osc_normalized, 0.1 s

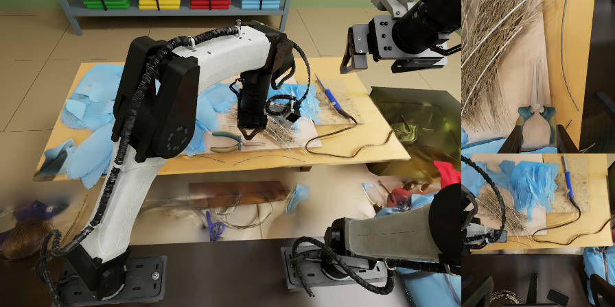R 267 -272 299, 45 0 -89, 0 -100 0, 94. L 321 -80 71, -2 2 -100, -99 11 2, 32. Camera -82 12 548, 57 -7 -82, -7 -100 3

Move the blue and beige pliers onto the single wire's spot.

[0.000, 0.000, 0.000, 0.000, 0.000, 0.000, -1.00, 0.005, -0.015, -0.041, 0.000, 0.000, 0.000, 0.34]
